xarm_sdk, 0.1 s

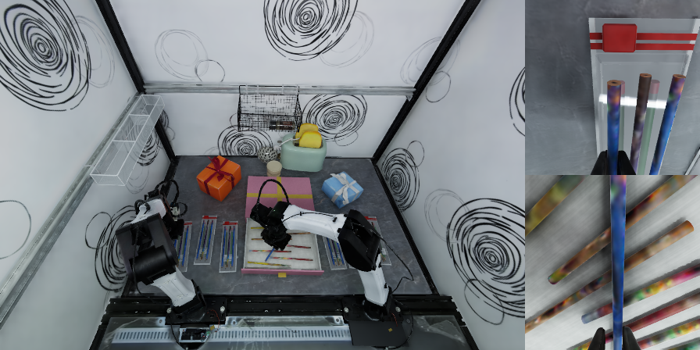R 221 29 40, -1 1 -100, -58 -81 0, 15. L 254 436 38, 1 1 -100, 10 -100 -1, 6. Camera -117 97 884, 64 -2 -77, -1 -100 2
right.set_servo_cartesian([221.5, 28.9, 39.6, -179.7, 0.6, -35.5])
right.set_gripper_position(138)
left.set_servo_cartesian([254.0, 435.8, 37.7, -179.7, -0.6, 5.7])
left.set_gripper_position(57)

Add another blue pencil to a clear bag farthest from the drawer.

right.set_servo_cartesian([220.6, 25.2, 30.9, -180.4, 0.1, -35.6])
right.set_gripper_position(148)
left.set_servo_cartesian([252.0, 436.6, 27.0, -180.2, 0.0, 5.2])
left.set_gripper_position(0)
